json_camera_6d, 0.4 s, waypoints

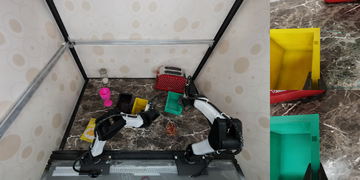R 370 99 889, 8 19 98, 94 32 -14, 9. L 96 167 909, 11 -24 96, 97 24 -5, 9. Camera 866, 1 -64 -77
{"right": {"position": [0.370, 0.099, 0.889], "rotation": [0.344, -0.927, 0.152, 0.936, 0.325, -0.136], "gripper": 0.009}, "left": {"position": [0.096, 0.167, 0.909], "rotation": [0.223, -0.939, -0.262, 0.969, 0.243, -0.047], "gripper": 0.009}}

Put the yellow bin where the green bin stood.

{"right": {"position": [0.370, 0.099, 0.889], "rotation": [0.344, -0.927, 0.152, 0.936, 0.325, -0.136], "gripper": 0.000}, "left": {"position": [0.098, 0.139, 0.852], "rotation": [0.235, -0.939, -0.250, 0.965, 0.256, -0.057], "gripper": 0.000}}
